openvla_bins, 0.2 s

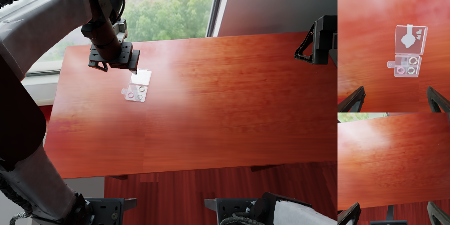R 278 -102 321, 1 -5 100, 100 3 -1, 93. L -144 -128 549, 3 32 95, 99 10 -7, 88. Camera 559, -1 -40 -91

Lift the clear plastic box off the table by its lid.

128 128 128 128 128 128 255 135 127 141 123 128 130 239
